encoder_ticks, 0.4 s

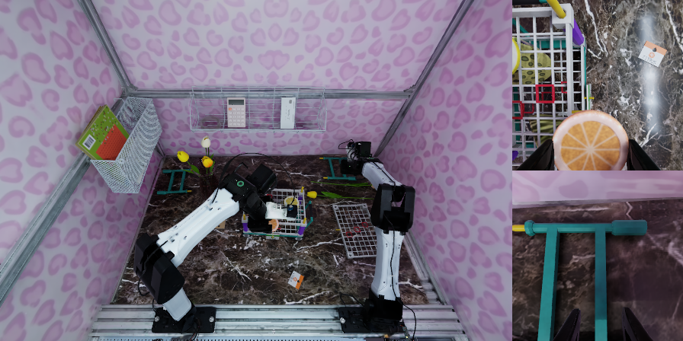R joints -7 141 116 -27 -3 -3, 617 -371 49, 61 -3 -79, -4 -100 0, 34. L joints -42 97 95 -70 15 53, 249 24 209, 3 -39 -92, -99 11 -8, 57. Camera -81 59 886, 63 1 -77, 0 -100 -1
1967,3657,3373,1746,2009,2009,34,1574,3157,3130,1249,2220,2656,57

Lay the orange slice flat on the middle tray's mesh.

1967,3657,3373,1746,2009,2009,35,1665,3244,3230,1202,2209,2611,50
